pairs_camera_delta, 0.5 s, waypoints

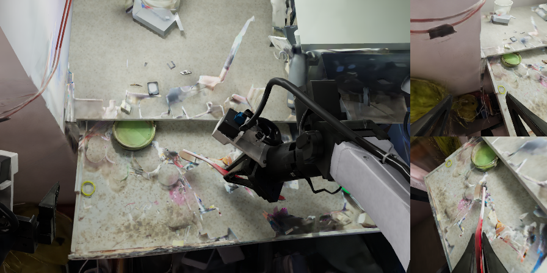R 45 63 698, -71 21 68, 36 -71 60, 10. L -264 72 606, 9 -58 81, 98 20 4, 85. Camera 718, 9 -34 -93

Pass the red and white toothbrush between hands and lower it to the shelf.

R: position x=-20 y=-29 z=-65 rotation rx=-28.6 ry=-4.1 rz=+24.8 grip=-10 | L: position x=+83 y=-8 z=-57 rotation rx=+15.8 ry=+0.9 rz=+32.6 grip=-13
